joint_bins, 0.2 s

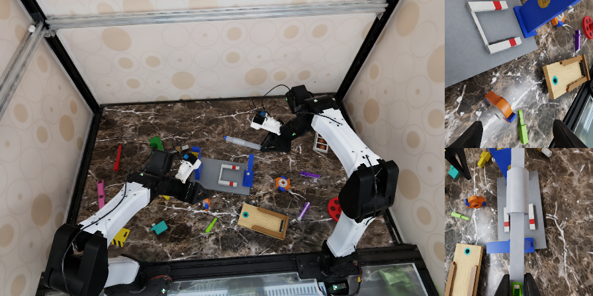R joints 13 104 98 -72 -36 -52, 346 -124 203, 3 61 -79, 93 -30 -20, 12. L joints -22 79 46 -31 37 0, 240 99 113, 11 -69 -72, -54 -65 54, 68. Camera -113 46 927, 54 -4 -84, -7 -100 0

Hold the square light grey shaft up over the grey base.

128 128 128 129 129 129 0 117 124 133 122 114 82 182
